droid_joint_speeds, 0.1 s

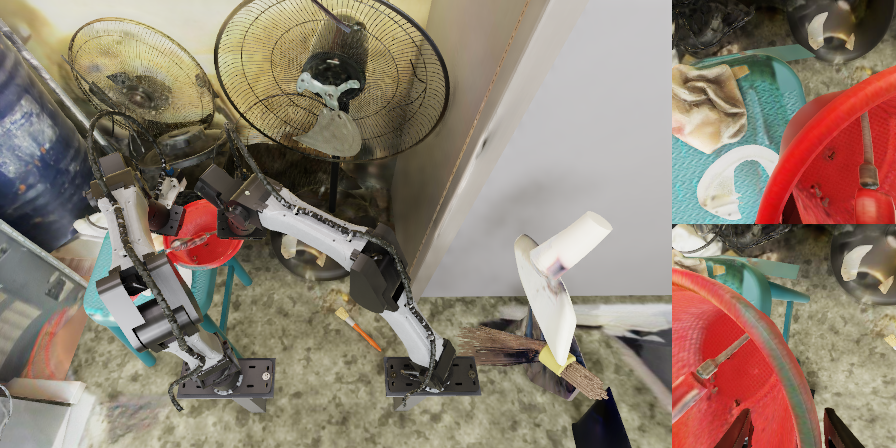R joints 59 126 123 -63 5 52, 285 207 616, 29 31 -91, 13 -95 -28, 45. L joints 29 89 77 -65 13 41, 302 351 609, 31 -9 -95, -23 -97 2, 5. Camera -171 0 1386, 52 -2 -85, -1 -100 1

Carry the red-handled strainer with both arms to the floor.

[-0.01, 0.01, -0.01, 0.00, -0.03, 0.00, 0.51, 0.00, 0.00, 0.00, 0.00, 0.00, 0.00, 1.00]
